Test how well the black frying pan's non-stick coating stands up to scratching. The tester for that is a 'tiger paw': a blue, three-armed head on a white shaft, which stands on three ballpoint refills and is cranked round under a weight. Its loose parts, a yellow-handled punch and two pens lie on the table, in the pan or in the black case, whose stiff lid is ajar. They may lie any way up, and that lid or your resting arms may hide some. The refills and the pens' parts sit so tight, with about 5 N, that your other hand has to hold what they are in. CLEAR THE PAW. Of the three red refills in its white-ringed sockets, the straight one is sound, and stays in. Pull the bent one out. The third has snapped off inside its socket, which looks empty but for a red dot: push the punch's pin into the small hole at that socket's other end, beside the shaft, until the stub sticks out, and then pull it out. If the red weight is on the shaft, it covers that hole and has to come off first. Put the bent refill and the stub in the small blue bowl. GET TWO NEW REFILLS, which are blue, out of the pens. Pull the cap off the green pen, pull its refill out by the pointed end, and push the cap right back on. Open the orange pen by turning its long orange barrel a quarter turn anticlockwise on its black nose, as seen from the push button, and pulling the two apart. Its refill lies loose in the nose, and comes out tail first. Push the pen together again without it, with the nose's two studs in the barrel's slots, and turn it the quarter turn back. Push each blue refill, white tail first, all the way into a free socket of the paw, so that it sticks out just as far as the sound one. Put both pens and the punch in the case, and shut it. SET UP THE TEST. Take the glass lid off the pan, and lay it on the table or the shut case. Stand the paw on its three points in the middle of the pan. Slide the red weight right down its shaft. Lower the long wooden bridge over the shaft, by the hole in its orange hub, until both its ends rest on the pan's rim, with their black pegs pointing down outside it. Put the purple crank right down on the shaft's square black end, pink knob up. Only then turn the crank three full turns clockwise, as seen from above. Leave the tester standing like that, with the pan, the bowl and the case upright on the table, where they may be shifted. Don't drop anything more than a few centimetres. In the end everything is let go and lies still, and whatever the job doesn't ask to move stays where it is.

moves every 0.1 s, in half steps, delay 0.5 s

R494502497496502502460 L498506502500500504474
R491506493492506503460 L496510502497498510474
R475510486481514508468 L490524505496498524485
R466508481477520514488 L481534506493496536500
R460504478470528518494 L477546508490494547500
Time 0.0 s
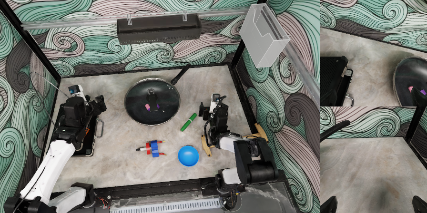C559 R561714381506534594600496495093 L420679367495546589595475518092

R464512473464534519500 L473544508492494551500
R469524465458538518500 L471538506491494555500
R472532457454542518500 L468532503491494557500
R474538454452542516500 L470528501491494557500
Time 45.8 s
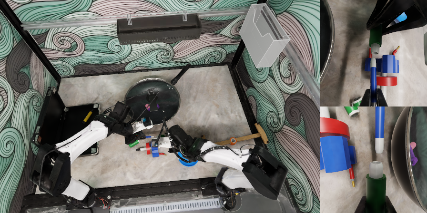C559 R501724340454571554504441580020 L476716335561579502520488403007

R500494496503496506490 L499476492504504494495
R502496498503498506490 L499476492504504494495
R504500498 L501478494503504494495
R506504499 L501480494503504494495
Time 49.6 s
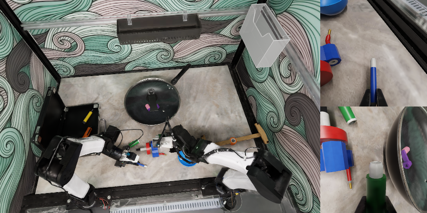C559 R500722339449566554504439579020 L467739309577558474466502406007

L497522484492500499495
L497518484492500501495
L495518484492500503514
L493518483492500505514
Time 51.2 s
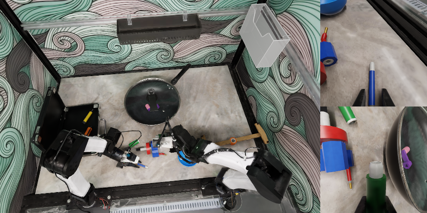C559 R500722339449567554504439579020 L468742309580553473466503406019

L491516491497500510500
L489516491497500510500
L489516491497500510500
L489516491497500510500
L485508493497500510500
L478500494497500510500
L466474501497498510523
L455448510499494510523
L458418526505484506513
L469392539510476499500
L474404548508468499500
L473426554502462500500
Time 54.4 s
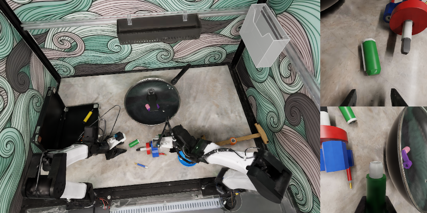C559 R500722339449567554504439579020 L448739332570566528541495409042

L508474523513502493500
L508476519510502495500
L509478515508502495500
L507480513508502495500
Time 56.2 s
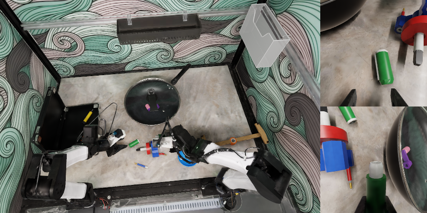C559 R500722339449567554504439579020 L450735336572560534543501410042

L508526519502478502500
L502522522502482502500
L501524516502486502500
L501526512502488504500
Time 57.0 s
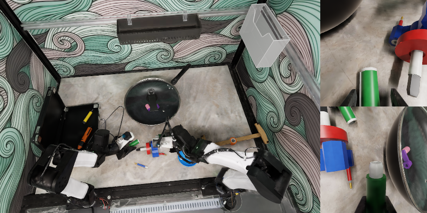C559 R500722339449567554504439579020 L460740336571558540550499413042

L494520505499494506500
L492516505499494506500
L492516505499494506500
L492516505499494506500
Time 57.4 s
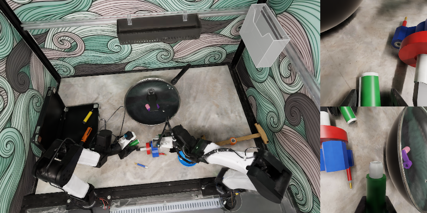C559 R500722339449567554504439579020 L462741336571557541551499414042

L490516505499494506500
L490514503499494506500
L490514499497494506500
L492514497496496504500
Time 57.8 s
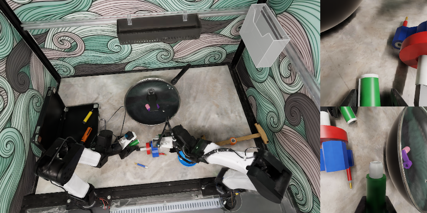C559 R500722339449567554504439579020 L462742337571557541551499414042

L492514495496496504500
L493514493496498504500
L493514491496498504500
L493514491496498506500
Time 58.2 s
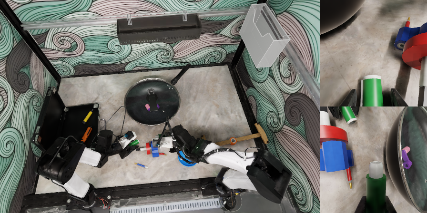C559 R500722339449567554504439579020 L462742338570556543552501414042

L493514491496498506460
L493514491496498506460
L493514489496500504477
L493514489496500504477
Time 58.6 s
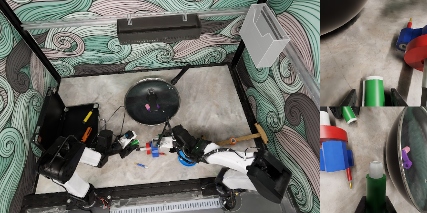C559 R500722339449567554504439579020 L462742338570556544552501415042

L493514489496500504477
L495514490494500503490
L495512490494500503490
L495510492
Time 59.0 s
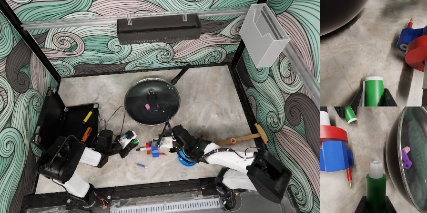C559 R500722339449567554504439579020 L462742338570556544553501415024

L495510492
L495510492
L495510492
L495510492
L497510492
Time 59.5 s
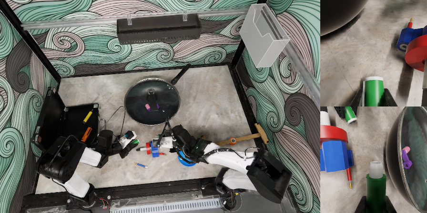C559 R501722339449567554504439579020 L462742338570556544553501415024

R500498502498496498490 L497500490496500504490
R498498502498492498490 L497488490
R492496503498480498490 L497460492494500503490
R484492505500470498490 L501430492
R480488502500470498490 L506426497
R474484502500468500490 L518404506503506494490
R472484500500464500490 L524394506503506492490
R474486502500462498490 L528380504503506490490
R476486498500462498490 L530370505503506490490
R476486496498462498490 L530372501499506490490
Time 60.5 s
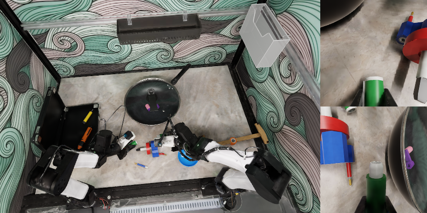C559 R501723340446569549496440580020 L459737336564563543556500417024

R476488494498462500490 L531374495495504492490
R480490494498472500490 L527402494497504490490
R483494490498476500490 L540414483491504493490
R485492491498478500490 L552424474484502497490
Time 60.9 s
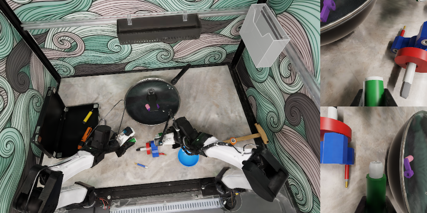C559 R500722342442570542485440579020 L460726336564565542555500416024

R486492495498482502490 L571438472482502498490
R488492497498488502490 L568458478482500498490
R488492495498490502490 L556484481482496500490
R488492495498492502490 L539480493488494495490
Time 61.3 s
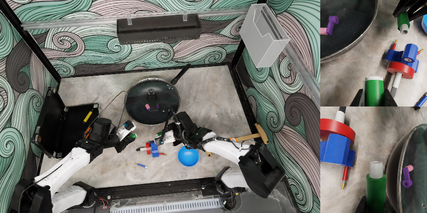C559 R498721342438571534474441576019 L463716333562570536554496416024

R488492497500494502490 L538470505497494490490
R490492497 L539464511503496486490
R494496496 L541462514505498484490
R496498498 L546456520508500481490
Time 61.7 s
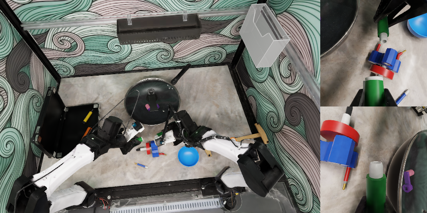C559 R498721342437571531471441576019 L471716327556579525553490416024

L548450526510500479490
L550448530512500477490
L553444533512502475490
L555442535514502475490
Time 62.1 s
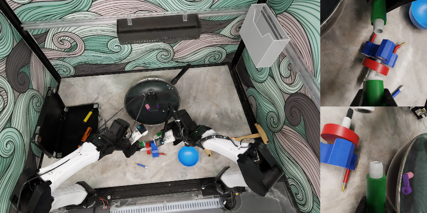C559 R497720342436571530470441575019 L472720325551583522555488417024

L559440537514502475490
L555438533514502475490
L550438530514502475490
L544438526514502475490
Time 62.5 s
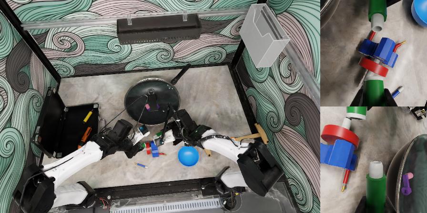C559 R497720342435571529470441575019 L472722325550584521556488418024

L542440526514502475490
L542440524512502475490
L542440524512502475490
L538444519512504477490
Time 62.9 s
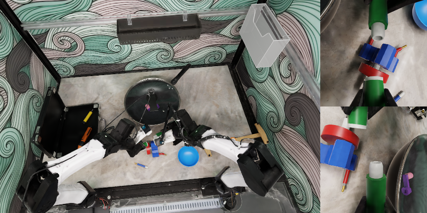C559 R497720342435571529470441575019 L475722327550584522556488418024

L529458513508504481490
L516474503505504488490
L508484501503502492490
L502490500
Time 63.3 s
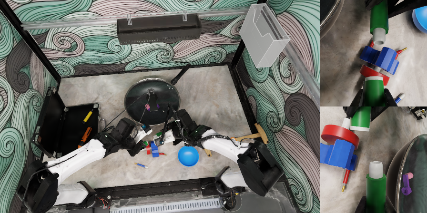C559 R497720342436571529470441575020 L476719329552582524557488418024

L500494500
hold
L496504500
L496504500
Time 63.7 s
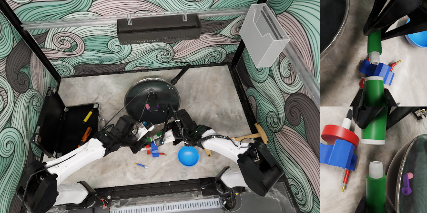C559 R497720342436571529470441575020 L480715330558577525554486417024

L496504500
L496504500
L498504498
L498504498
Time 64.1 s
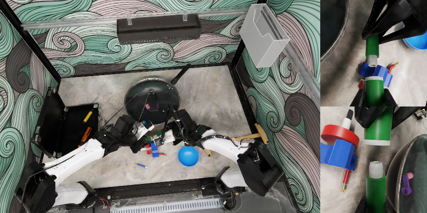C559 R497720342436571530470441575020 L480714330559576526554486417024

L498504498
L496504500
L496504500
L498504500
L498504498
L498504498
R498498498 L498504500
R494498496 L496504500
R491496491 L498504500
R487494491 L498504498
R489492493
R490490495 L498502500
R494492497 L496502500
R496494500 L498502500
R498494500
R496492500
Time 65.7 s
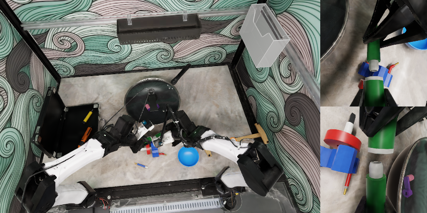C559 R495720340436571529469441575020 L480714330559576526554486417024

R494492497
R492492497
R492492497
R492492499
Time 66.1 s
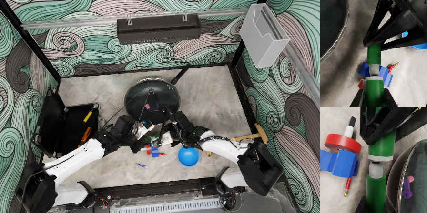C559 R494720340436571529470442575020 L480714330559576526554486417024

R496492500
R498494502
R500496500
R498496500
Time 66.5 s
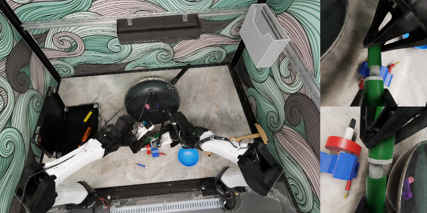C559 R493720339436571529469441575020 L480714330559577526554486417024

R498496500
R500496500
hold
hold
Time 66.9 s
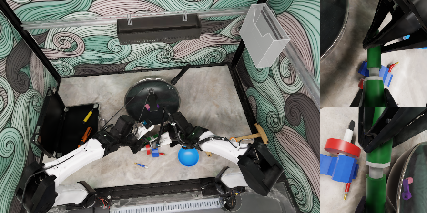C559 R493719339436571530470441575020 L480714330559577526554486417024

hold
R498498500500500502490
R496498498
R492498495498500504490
R491498493497500506490
R481490488497496508490 L504496502502500498490
R471484483499492512490 L509490507504500496490
R466478481501490512490 L513486511506502495490
R464474481501488514490 L515482513509502493490
R460470478501486516490 L519480516509502491490
R462470481501484516490 L519478516509502491490
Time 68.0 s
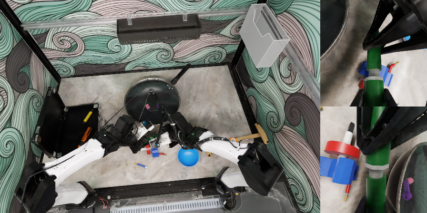C559 R492719338435570529471442576020 L480714330559577526554486417024

R462470481501484516490 L519478516509502491490
R464470481501484516490 L519478516509502491490
R464470481501484516490 L521478518509502491490
R464470481501484516490 L521478516509502491490
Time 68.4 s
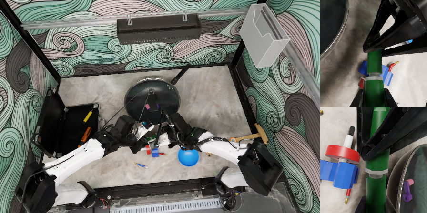C559 R491719338435570529471442576020 L480715330558577525554486417024

R463470483501484516490 L519478516509502491490
R467474483501486514490 L517482515509502493490
R469476485501486514490 L517482515509502493490
R469476485501486514490 L517482515509502493490
R469476485501486514490 L517482515509502493490
R469476485501486514490 L517482515509502493490
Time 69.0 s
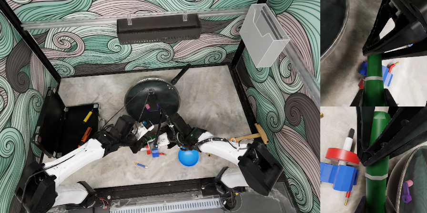C559 R491718337435570529471442576020 L480714330559577526554486417024

R469476485501486514490 L517482515509502493490
R469476485501486514490 L517482515509502493490
R469476485501486514490 L517482515509502493490
R469476485501486514490 L517482515509502493490
R469476485501486514490 L517482515509502493490
R469476485501486514490 L517482515509502493490
R469476485501486514490 L517482515509502493490
R469476485501486514490 L517482515509502493490
R469476485501486514490 L517482513509502493490
R469476485501486514490 L517482515509502493490
R469476485501486514490 L517482515509502493490
R469476485501486514490 L517482515509502493490
R469476485501486514490 L517482515509502493490
R469476485501486514490 L517482513509502493490
R469476485501486514490 L517482513509502493490
R469476485501486514490 L517482515509502493490
R469476485501486514490 L517482515509502493490
R469476485501486514490 L517482515509502493490
R469476485501486514490 L517482515509502493490
R469476485501486514490 L517482515509502493490
R469476485501486514490 L517482513509502493490
R469476485501486514490 L517482515509502493490
R469476485501486514490 L517482515509502493490
R469476485501486514490 L517482513509502493490
R469476485501486514490 L517482513509502493490
R469476485501486514490 L517482515509502493490
R469476485501486514524 L517480513509502493490
R471476485501486514524 L515482513509502493490
R475478488501486514520 L513482511507502493490
R506502504 L500494500
R513512507 L494502496
R513514507 L493504493
R522506506500504496500 L491506493
R530498503500506496500 L491506493
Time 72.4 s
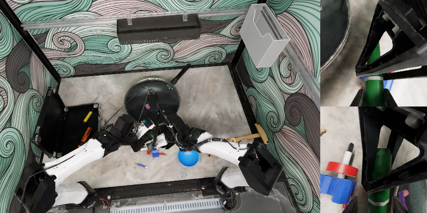C559 R485714335427565524470439573042 L482711332562573529553488416024

R542488498500506496500 L490506495
R551480494501506494500 L489508493496498506490
R557492493499506490500 L489508491496498506490
R558510497495508484500 L491508491496498506490
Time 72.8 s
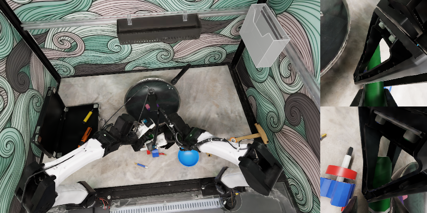C559 R485713334427564523470439574042 L483711332563572529552488416024

R556522501494510481500 L491506493496498504490
R550524502494510481500 L492504495
R548522502495510484500 L494502497
R546520504495510484500
